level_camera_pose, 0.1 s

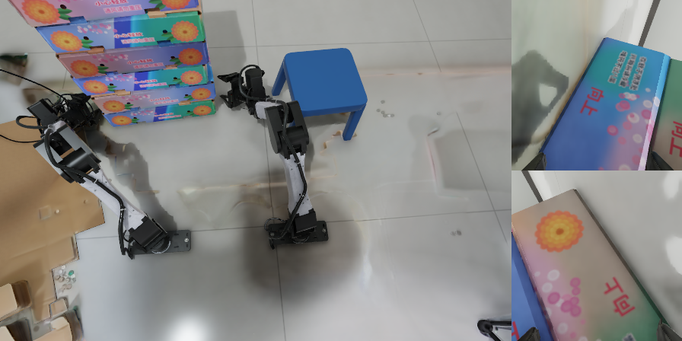R -99 929 718, -77 36 53, 8 87 -48, 75. L -566 932 639, 41 31 86, -6 -93 36, 68. Camera 987, 3 93 37, 100 -4 0
R475732430423536553508587452075 L359733410541531586494407536068

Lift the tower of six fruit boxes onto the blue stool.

R472733433423536553508588452075 L359733414540531586493407537069
